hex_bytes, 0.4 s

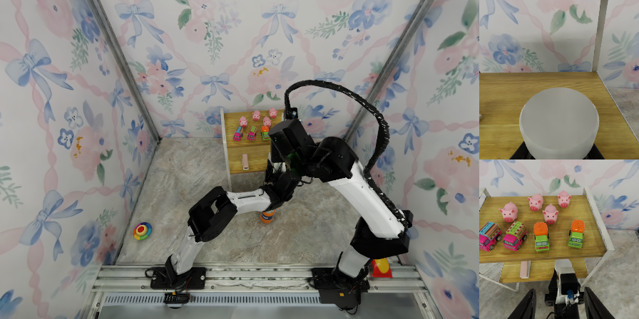R 135 457 439, -4 51 86, 100 -2 6, 45. L 147 682 540, -9 14 99, 100 0 9, 37. Camera 878, 0 78 63, 100 0 0

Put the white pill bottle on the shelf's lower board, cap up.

800800800800800800825800800800800800800FFF
